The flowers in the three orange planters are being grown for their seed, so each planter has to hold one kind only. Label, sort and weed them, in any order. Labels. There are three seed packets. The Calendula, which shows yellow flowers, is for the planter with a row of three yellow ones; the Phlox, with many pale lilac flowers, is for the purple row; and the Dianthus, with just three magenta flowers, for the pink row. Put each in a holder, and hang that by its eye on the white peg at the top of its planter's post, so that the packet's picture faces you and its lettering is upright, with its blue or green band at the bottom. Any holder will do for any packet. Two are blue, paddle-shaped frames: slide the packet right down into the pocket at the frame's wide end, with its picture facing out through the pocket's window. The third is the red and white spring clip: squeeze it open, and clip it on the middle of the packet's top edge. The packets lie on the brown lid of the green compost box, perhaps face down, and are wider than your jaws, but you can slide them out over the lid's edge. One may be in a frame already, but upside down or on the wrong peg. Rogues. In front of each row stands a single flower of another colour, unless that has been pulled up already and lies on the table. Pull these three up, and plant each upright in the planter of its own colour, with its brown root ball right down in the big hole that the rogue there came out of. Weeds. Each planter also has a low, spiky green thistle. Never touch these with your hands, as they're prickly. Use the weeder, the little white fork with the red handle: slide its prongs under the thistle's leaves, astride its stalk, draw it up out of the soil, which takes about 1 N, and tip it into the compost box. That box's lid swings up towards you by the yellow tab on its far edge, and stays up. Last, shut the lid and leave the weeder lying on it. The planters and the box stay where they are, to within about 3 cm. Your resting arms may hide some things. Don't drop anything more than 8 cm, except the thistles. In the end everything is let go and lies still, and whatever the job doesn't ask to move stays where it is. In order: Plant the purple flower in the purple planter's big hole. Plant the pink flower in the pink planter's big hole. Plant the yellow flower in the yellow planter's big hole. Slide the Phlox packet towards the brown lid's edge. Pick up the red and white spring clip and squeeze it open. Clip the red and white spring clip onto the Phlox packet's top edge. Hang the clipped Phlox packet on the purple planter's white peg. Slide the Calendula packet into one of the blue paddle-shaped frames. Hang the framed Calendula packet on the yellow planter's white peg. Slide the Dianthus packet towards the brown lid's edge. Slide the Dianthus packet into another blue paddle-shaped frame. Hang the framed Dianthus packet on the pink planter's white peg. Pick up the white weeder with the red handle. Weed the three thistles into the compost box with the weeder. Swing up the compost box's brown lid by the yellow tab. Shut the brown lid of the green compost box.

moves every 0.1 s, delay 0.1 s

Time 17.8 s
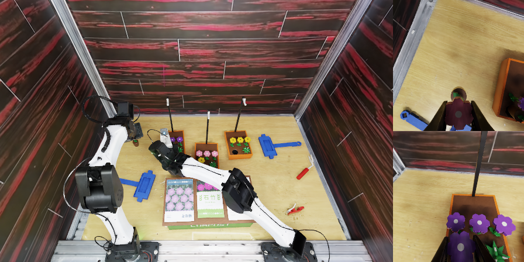C551 R467701390481545587598502520031 L430689391484586549594499534030

R500498498498499499490
R499496497497498498490
R500493497496498497490
R500490497495498497490
R501492498497499498490
R502500499498500497490
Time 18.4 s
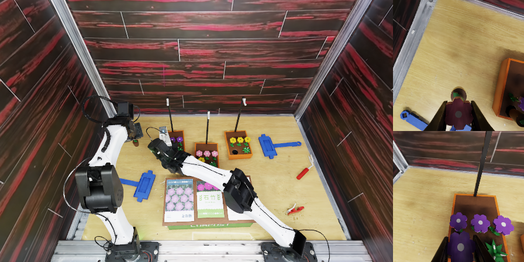C551 R467698389479548585597502523031 L430689391484586549594499534030

R504510500498501496490
R503508500498501497490
R502506501
R501505502
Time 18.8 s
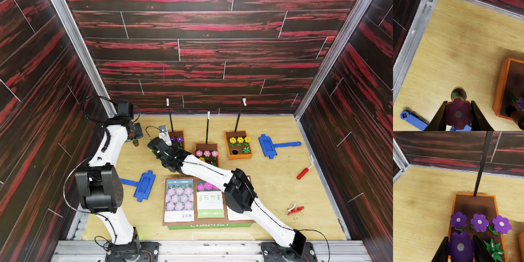C551 R467698389479550584597501523031 L430689391484586549594499534030

R501505502
R501505502
R502504501
R502501501
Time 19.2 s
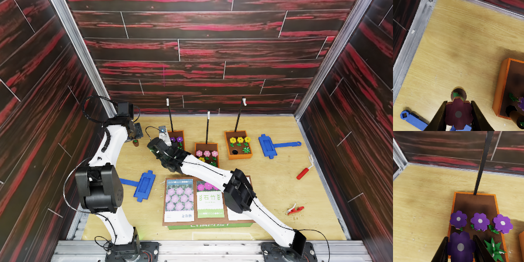C551 R467699389480551584597500523031 L430689391484586549594499534030

R501498501
R501498502
R501498502
R501498501
R501498501
R501499501
hold
R502499502501501500490
R502500504502502500490
R502500504
